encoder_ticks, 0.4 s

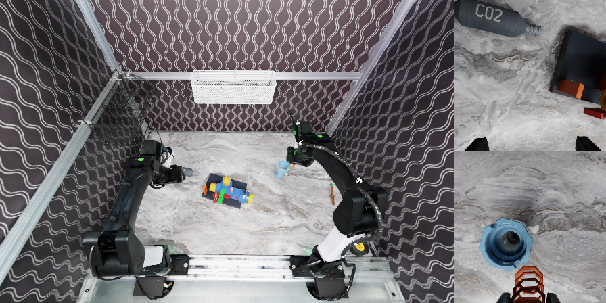R joints 10 100 92 -62 8 19, 397 -253 184, 36 -6 -93, -18 -98 0, 25. L joints 3 78 69 -61 16 -4, 299 271 188, 35 -24 -91, 1 -97 26, 65. Camera -104 45 890, 62 1 -79, 1 -100 0
2166,3187,3091,1348,2134,2263,25,2079,2935,2836,1358,2231,2005,65

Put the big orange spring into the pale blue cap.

2181,3262,3205,1302,2113,2217,0,2079,2935,2836,1358,2231,2005,65
